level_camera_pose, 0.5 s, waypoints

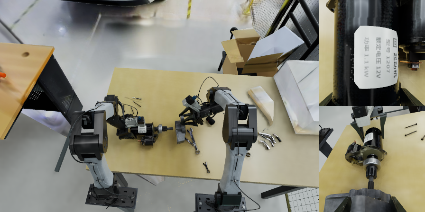R 119 809 453, -90 41 -15, -5 24 97, 48. L -121 890 425, 51 86 1, 2 0 -100, 72. Camera 918, 1 84 55, 100 -1 0
R530702363410541485495524597048 L470722356551586501502500400072

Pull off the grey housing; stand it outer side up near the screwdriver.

R530703365409540487496523597005 L469724355548588500501499400032
